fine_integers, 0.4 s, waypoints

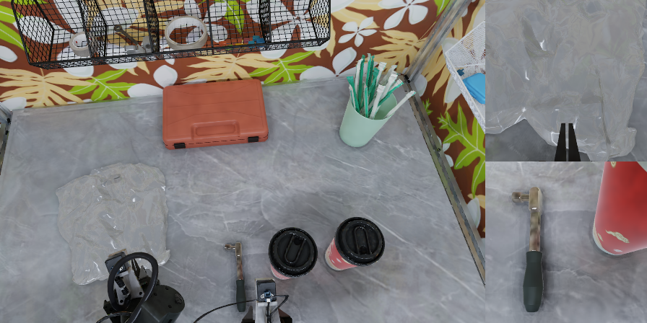R 170 -48 106, 64 -4 -77, -7 -100 -1, 39. L 272 193 75, 76 20 -62, 25 -97 0, 21. Camera 148 -7 799, 43 -6 -90, -13 -99 0
16979,-4823,10636,29411,-1079,10586,3912,27203,19255,7482,-27118,-3440,-13096,2110

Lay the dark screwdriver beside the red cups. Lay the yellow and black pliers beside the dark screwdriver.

16991,-4735,10704,29309,-1034,10564,4004,28973,11510,5745,-28916,1896,-13945,1086
